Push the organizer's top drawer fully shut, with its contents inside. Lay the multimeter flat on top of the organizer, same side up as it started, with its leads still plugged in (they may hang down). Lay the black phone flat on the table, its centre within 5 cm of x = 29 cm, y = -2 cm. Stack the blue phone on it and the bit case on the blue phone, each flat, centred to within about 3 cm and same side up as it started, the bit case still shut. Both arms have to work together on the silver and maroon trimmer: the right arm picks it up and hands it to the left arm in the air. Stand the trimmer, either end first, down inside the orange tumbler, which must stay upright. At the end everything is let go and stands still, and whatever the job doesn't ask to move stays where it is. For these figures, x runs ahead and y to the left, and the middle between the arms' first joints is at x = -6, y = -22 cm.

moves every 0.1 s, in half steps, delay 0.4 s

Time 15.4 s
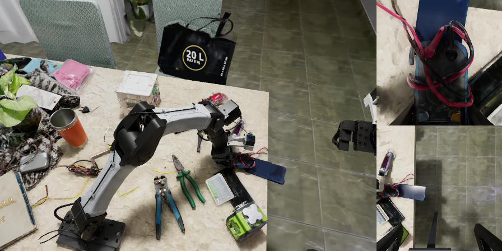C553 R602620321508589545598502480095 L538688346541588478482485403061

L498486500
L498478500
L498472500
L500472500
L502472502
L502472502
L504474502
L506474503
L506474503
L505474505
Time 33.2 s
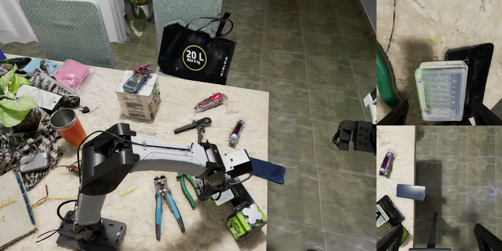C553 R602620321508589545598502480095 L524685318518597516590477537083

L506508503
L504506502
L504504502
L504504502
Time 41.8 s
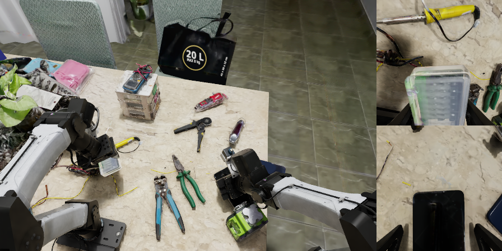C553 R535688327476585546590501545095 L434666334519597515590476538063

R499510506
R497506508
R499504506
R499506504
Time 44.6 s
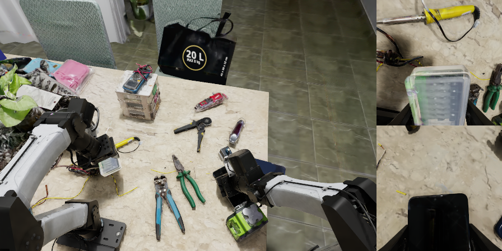C553 R533691331477585548590500543076 L434666335519597515590476538063

R487464523
R485466522505498505490
R485470522505498507490
R485470522507498507490
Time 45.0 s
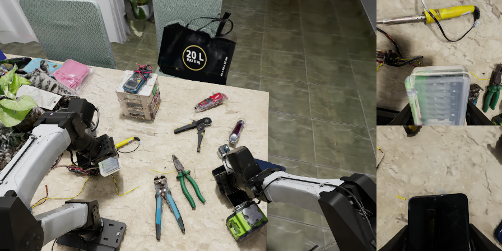C553 R533691331478586546590499543076 L434666335519597515590476538063

R485468526509498507490
R483468526509498507490
R483470524509498507490
R488478515505498507490
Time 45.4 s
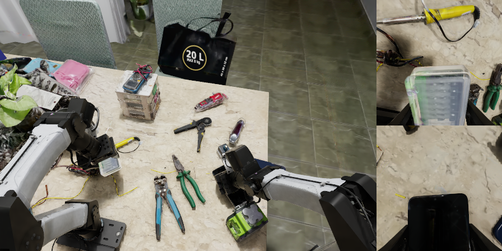C553 R533691331480587545590499543076 L434666335519597516590476538063

R493488505
R496492503
R496492503
R498492504
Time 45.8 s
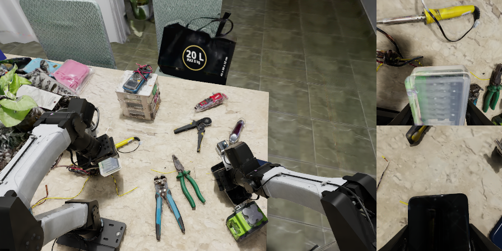C553 R531688334478585547590499544076 L434666335519597516590476538063

R498492504
R498492504
R498494504
R498496502
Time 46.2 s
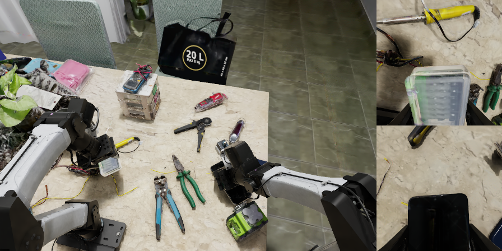C553 R531688334477585547590500544076 L434666335519597515590476538063

hold
hold
hold
R500486500
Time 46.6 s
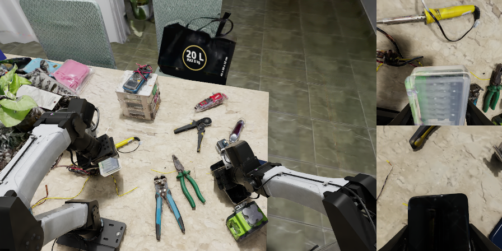C553 R531687334477585547590500544076 L434666334519597515590476538063

R500470500
R476448517500504500490
R455438533500508500490
R440456543496510498490
R435490538493514495490
R444526531485516490490
R450540528483518490490
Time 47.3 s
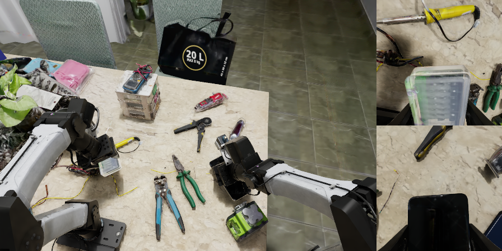C553 R527678338474582551590501544076 L434666334519597515590476538063

R450530532487520490490
R445520537491520493490
R439518536493520493490
R439524534493520493490
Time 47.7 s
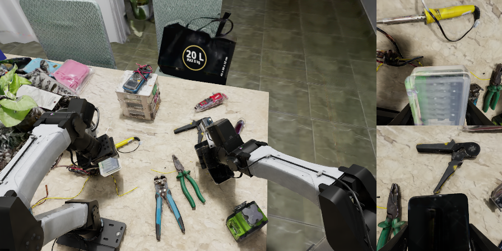C553 R514672347475582552591502541076 L434666334519597515590476538063

R441530533493520491490
R442536529491520489490
R440538527491520489490
R440540525491520489490
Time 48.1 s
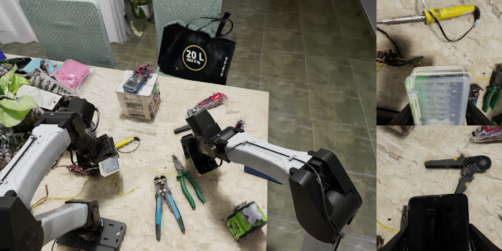C553 R501670356476581553593504536076 L434666334519597515590476538063

R439546516491520489490
R440554512491520489490
R441560506492520487490
R443572503492518487490
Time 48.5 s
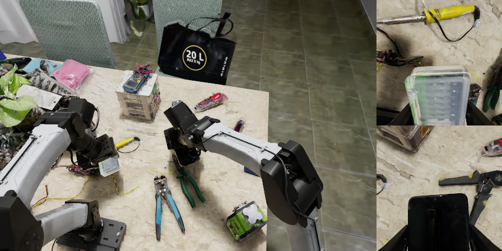C553 R488670363479581555595504530076 L434666334519597515590476538063

R452580498492518485490
R464584495490516485490
R487576490490514485490
R505576495492512483490
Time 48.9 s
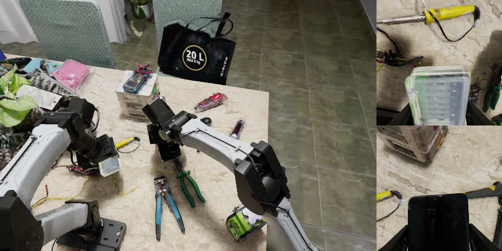C553 R473672367480581556597506525076 L434666334519597515590476538063

R518572498492512483490
R513568508496510485490
R513570508496508487490
R518570504496508485490
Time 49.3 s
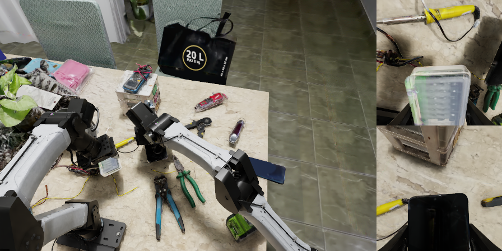C553 R465678368483582555597506522076 L434666334519597515590476538063

R520564501496508485490
R518558500496506487490
R518556498498506488490
R518556498497506490490
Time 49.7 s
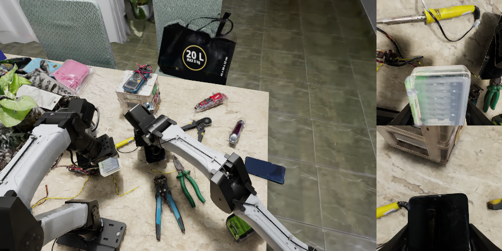C553 R464682370484582555598505521076 L434666334519597515590476538063

R517560496497506490490
R518552498497506490490
R514534500499506492490
R512526502501506494490
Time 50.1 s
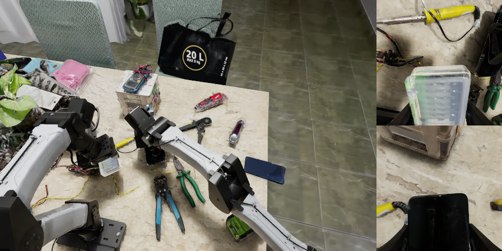C553 R464685370485583554598505520076 L434666334519597515590476538063

R510526501501506492490
R512526502501506492490
R512526502501506492490
R516532500499506492490
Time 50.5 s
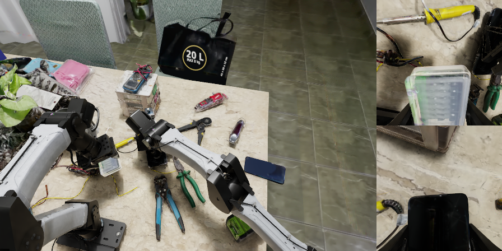C553 R465688369486584553598503520076 L434666334519597515590476538063

R512532498497504492490
R511528495497504494490
R507520495
R504504497
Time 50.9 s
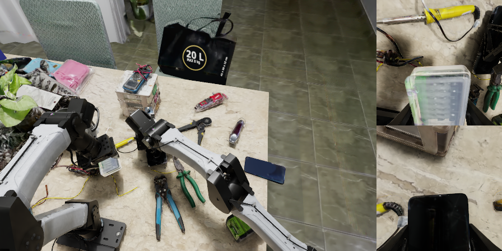C553 R465688370487583555598503519076 L434666334519597515590476538063

R504502499
R504502499
R502502496
R502502498
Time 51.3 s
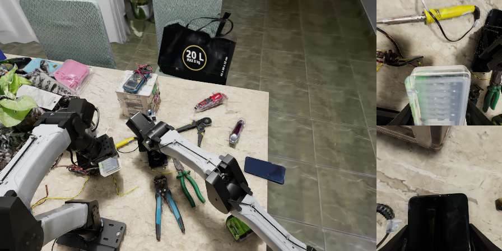C553 R466691370490583554599501517076 L434666334519597515590476538063

hold
R502500498500498498514
R500500498500498500512
R500500500500498500511
hold
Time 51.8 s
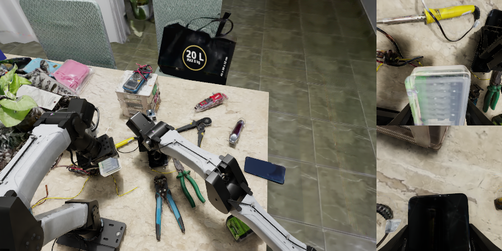C553 R466691370490584554599501517076 L434666334519597515590476538063

R499502496
R499502494
R501484494
R501468494
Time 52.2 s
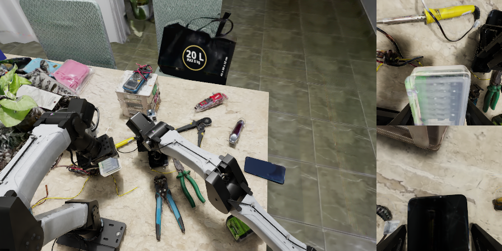C553 R467691370491583555599500516087 L434666334519597515590476538063

R516436484496496499500
R529408478498492500500
R554420469498486500500
R560412475503478506500
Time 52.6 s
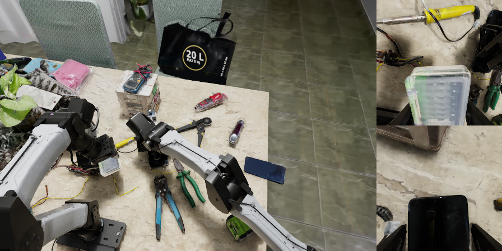C553 R467691370491583555599500516087 L434666334519597515590476538063

R562416490508474515500
R529430512512478520500
R525446511512474518500
R528456502510470515500
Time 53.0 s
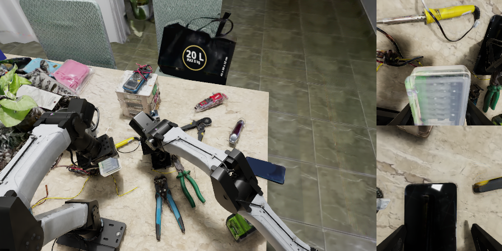C553 R477686362495587549597493522087 L434666334519597515590476538063

R548464484505466511500
R527452491506472513500
R528444504510472517506
R534450500510470515506
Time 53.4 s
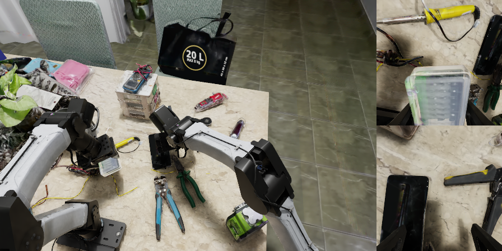C553 R488681361489587549595495530087 L434666334519597515590476538063

R552464485506464513500
R535464492507470511500
R533462494508470513500
R535464492508468513500
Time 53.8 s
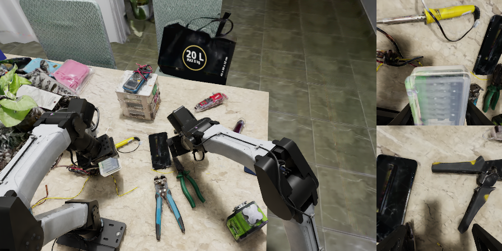C553 R499679358482587546591496541092 L434666334519597515590476538063

R551470482507464511500
R536468490507470511500
R537468495509468511500
R540472489509464511500
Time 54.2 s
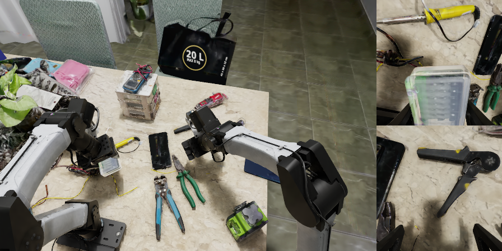C553 R510678355477587543586497551092 L434666334519597515590476538063

R553480477505462511500
R538476485507468511500
R538476487507468511500
R541482481505464509500
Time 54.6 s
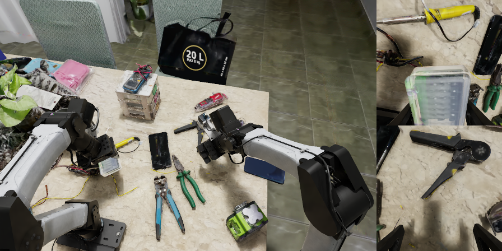C553 R521678352472587540579498561092 L434666334519597515590476538063

R552488472503460508500
R541486477503468508500
R542488473503466508500
R544490469503464508500
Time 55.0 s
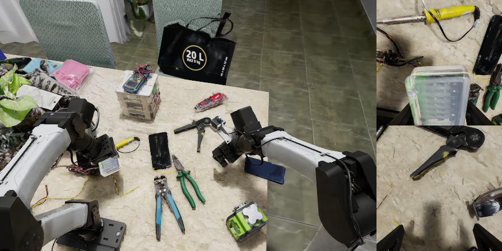C553 R532678350467587537572498570092 L434666334519597515590476538063

R553494463501460510500
R542492471501468510500
R540494469501466510500
R539496467501464510500
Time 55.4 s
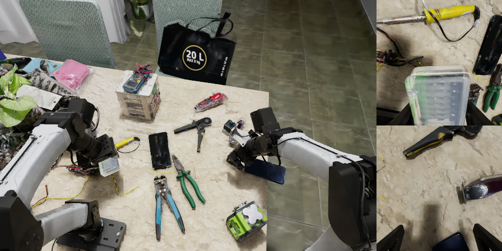C553 R543679347463587532563498578092 L434666334519597515590476538063

R541498463499464510500
R541500465499468510500
R513498474499474510500
R503500478496476512500
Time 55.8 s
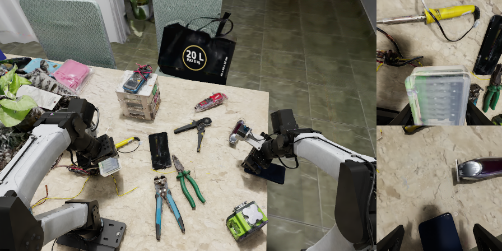C553 R554680345460587528553498585092 L434666334519597515590476538063

R503500480496478512500
R506500483496480512500
R509494489498484512500
R503490494498486512500
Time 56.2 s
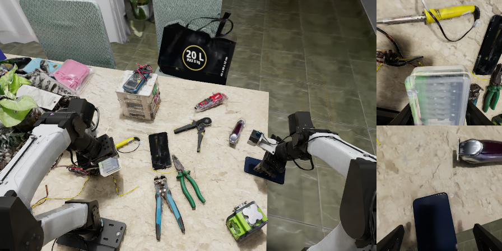C553 R563681342458587525545496589092 L434666334519597515590476538063

R498490498498488512500
R499490496498490514500
R501492496498490514500
R499490496498492514500
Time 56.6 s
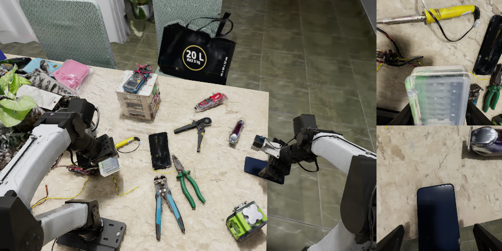C553 R566682339457588520539497592092 L434666334519597515590476538063

R492490499498492512500
R486488500498494512500
R484486502498496514500
R486488502498498514500
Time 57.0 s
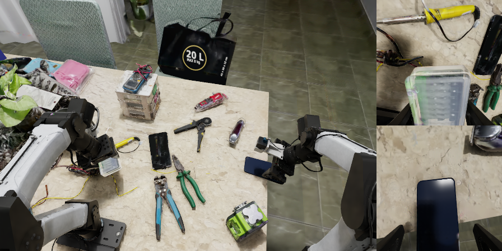C553 R569683338456588519535498594092 L434666334519597515590476538063

R486488502498498514500
R488490500498498512500
R490492499499500508500
R494496499
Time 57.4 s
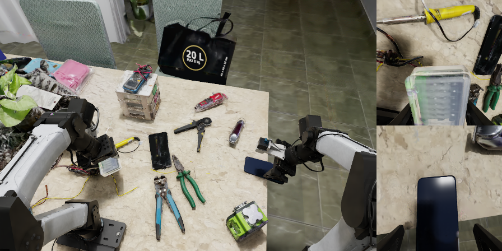C553 R569683338455588518533498594092 L434666334519597515590476538063

hold
hold
hold
hold
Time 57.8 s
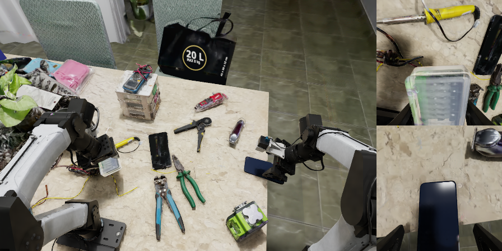C553 R567682338451586517533500594092 L434666334519597515590476538063

R500516500
R500530500
R500532500
R500538498
R500536498
R500536498
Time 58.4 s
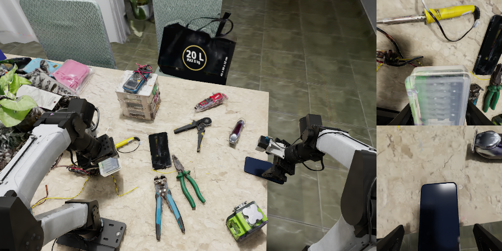C553 R567682339451585517533500594092 L434666334519597515590476538063

R501534496
R501530496500502500500
R500530498
R499530496
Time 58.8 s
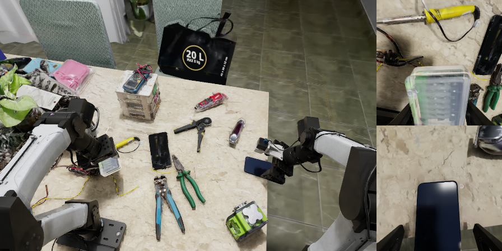C553 R567686339451585517533500594092 L434666334519597515590476538063

R499526496
R499520494
R501514496
R499512494
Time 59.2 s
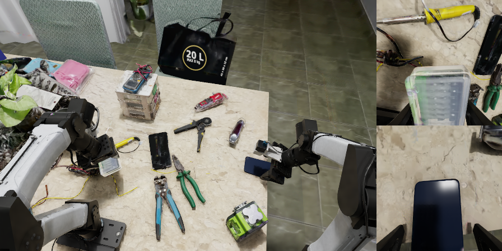C553 R567689339451585517533500594092 L434666334519597515590476538063

R499512494
R499512492
R499510494
R499506496
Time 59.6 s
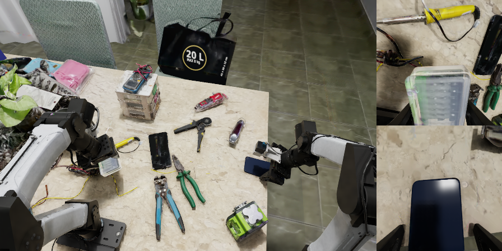C553 R567690339451585518533499594092 L434666334519597515590476538063

hold
hold
R500502498500500498460
R502502498500500498460
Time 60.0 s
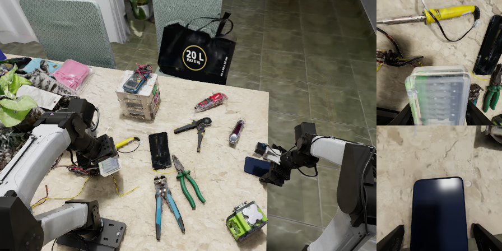C553 R567692338451585517533500594092 L434666334519597515590476538063

R504502501500500498460
R504502501500500498460
R504502501501500496460
R504502501500500498460
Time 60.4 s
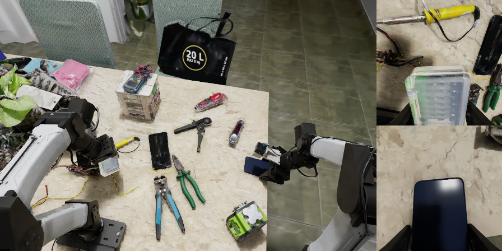C553 R567692338450585517534501594070 L434666334519597515590476538063

hold
hold
R502494500
R502488500
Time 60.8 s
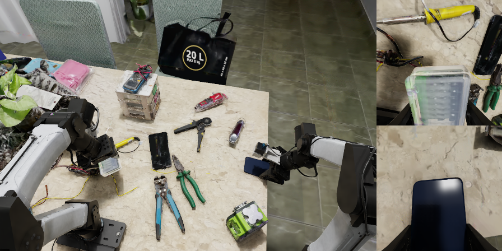C553 R567692338450585517534501594070 L434666334519597515590476538063

R502482500
R502474500
R502474500
R502474500
R502476500
R502476500
R501476504
R499478508
R496482512
R497488510
R497494508
R495496505
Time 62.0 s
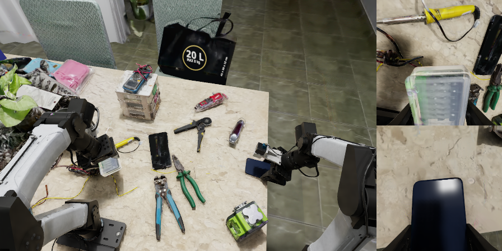C553 R567690337452586515534502594070 L434666334519597515590476538063

R495498505
R496498503
R496498503
R498498504
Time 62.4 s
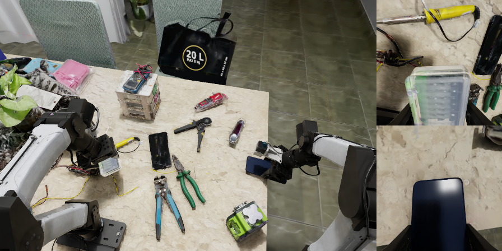C553 R568689338452586517534501594070 L434666334519597515590476538063

hold
hold
hold
hold
hold
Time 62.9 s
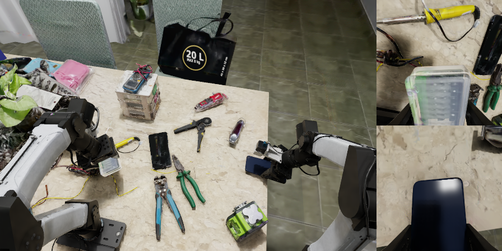C553 R567689338451585517534501594070 L434666334519597515590476538063

hold
hold
R500486500
R500468500
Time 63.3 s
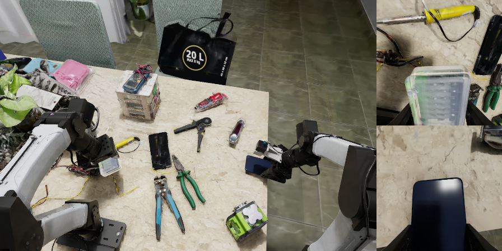C553 R567688338450585518534500594070 L434666334519597515590476538063

R469446506500510500490
R436428510498518500490
R414442511496526499490
R406464512494530499490
R417486518492538499490
R452502516493534495490
R453504518495536495490
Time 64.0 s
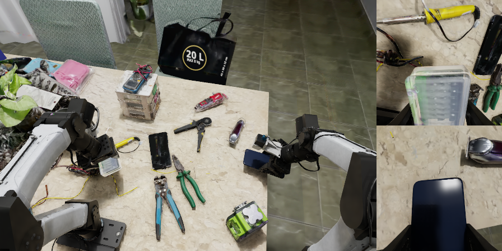C553 R559678341450584522537498593070 L434666334519597515590476538063

R449504522497538494490
R432500526499538494490
R447498521501532496490
R450496530502534496490
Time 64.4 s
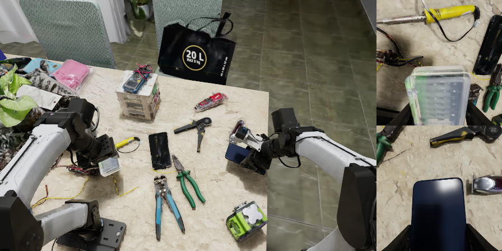C553 R546675342452584524548502588070 L434666334519597515590476538063

R447494537505538495490
R434492546507540495490
R442494541507532495490
R444502543506534497490
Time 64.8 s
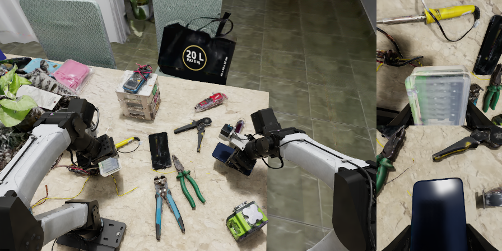C553 R535675342455585527557505582070 L434666334519597515590476538063

R444506545505538495490
R431504550507542495490
R440500543509534495490
R442500541508536497490
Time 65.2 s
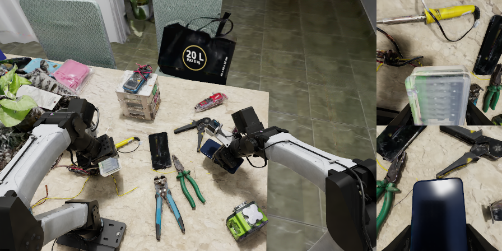C553 R524673345458585531566504575070 L434666334519597515590476538063

R442502543508538497490
R429506547509542495490
R445508537507534495490
R446510531505534495490
